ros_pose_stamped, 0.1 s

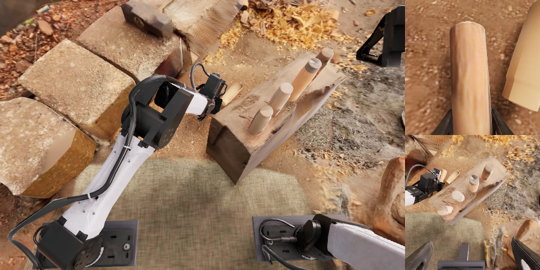R 271 -296 542, 48 -1 -88, 0 -100 1, 92. L 498 -56 8, 51 -18 -84, -33 -94 0, 41. Camera 53 -4 784, 37 -2 -93, -3 -100 1
right_pose: {position: {x: 0.2711, y: -0.2957, z: 0.5417}, orientation: {x: 0.969, y: 0.002, z: 0.247, w: 0.004}}
right_gripper: {position: 0.0918}
left_pose: {position: {x: 0.4976, y: -0.0559, z: 0.0079}, orientation: {x: 0.947, y: -0.160, z: 0.275, w: 0.046}}
left_gripper: {position: 0.0406}

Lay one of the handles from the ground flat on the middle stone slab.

left_pose: {position: {x: 0.4976, y: -0.0559, z: 0.0079}, orientation: {x: 0.947, y: -0.160, z: 0.275, w: 0.047}}
left_gripper: {position: 0.0000}
